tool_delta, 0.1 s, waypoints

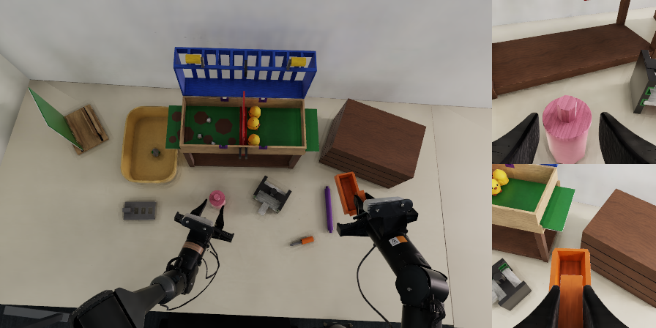R 280 705 123, -15 64 75, 98 0 19, 16. L -59 914 138, 32 43 85, 94 1 -35, 43. Camera 1002, 3 96 28, 100 -3 0

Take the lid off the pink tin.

R500501500500500499484 L503499520500500500501
